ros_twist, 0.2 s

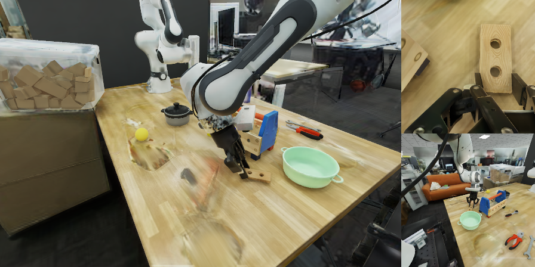R 516 194 18, -42 -28 -86, -57 83 1, 40. Camera 217 594 426, 69 -53 -49, -61 -79 -1

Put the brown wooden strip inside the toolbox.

twist: {linear: {x: -0.012, y: -0.005, z: 0.046}, angular: {x: 0.00, y: 0.00, z: 0.00}}
gripper: {position: 0.000}
